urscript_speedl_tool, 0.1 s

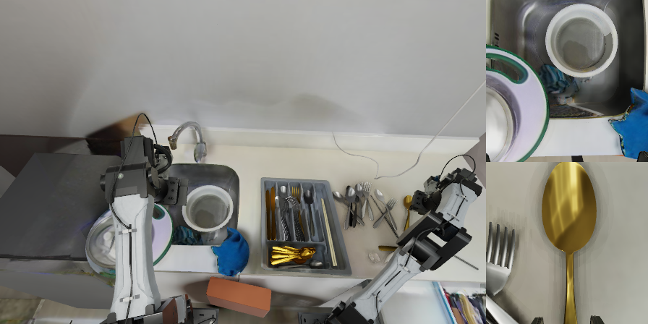R 687 808 430, 10 97 22, 89 1 -47, 31. L -193 583 350, 2 90 43, 100 -1 -3, 92. Camera 877, 2 78 63, 100 -3 0

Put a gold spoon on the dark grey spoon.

speedl(in_tool([0.005, 0.005, 0.025, -0.01, 0.03, 0.00]), a=5) # right
rq_move(172) # right
speedl(in_tool([0.000, 0.000, 0.000, 0.00, 0.00, 0.00]), a=5) # left
rq_move(0) # left
